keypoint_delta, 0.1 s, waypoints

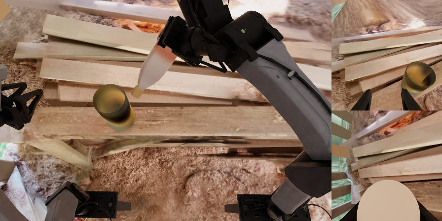R -9 437 387, -45 68 58, 76 63 -15, 62. L -353 443 263, 35 40 85, 91 7 -40, 45. Camera 763, -5 91 41, 100 5 0

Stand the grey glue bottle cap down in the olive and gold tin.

R440494485552503529497445551 L505495493520487492515493503
